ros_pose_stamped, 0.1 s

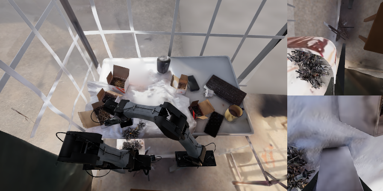R 222 131 32, 17 3 -99, 95 26 17, 44. L 11 76 -40, 18 -9 -98, -98 -10 -17, 3. Camera -105 26 906, 50 -1 -87, -3 -100 -1
right_pose: {position: {x: 0.2217, y: 0.1308, z: 0.0325}, orientation: {x: 0.607, y: 0.790, z: 0.062, w: 0.058}}
right_gripper: {position: 0.0436}
left_pose: {position: {x: 0.0110, y: 0.0760, z: -0.0397}, orientation: {x: -0.736, y: 0.669, z: -0.097, w: 0.024}}
left_gripper: {position: 0.0026}

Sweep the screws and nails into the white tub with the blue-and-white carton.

right_pose: {position: {x: 0.1731, y: 0.1163, z: 0.0257}, orientation: {x: 0.612, y: 0.788, z: 0.042, w: 0.051}}
right_gripper: {position: 0.0424}
left_pose: {position: {x: 0.0111, y: 0.0674, z: -0.0364}, orientation: {x: -0.734, y: 0.671, z: -0.101, w: 0.022}}
left_gripper: {position: 0.0000}
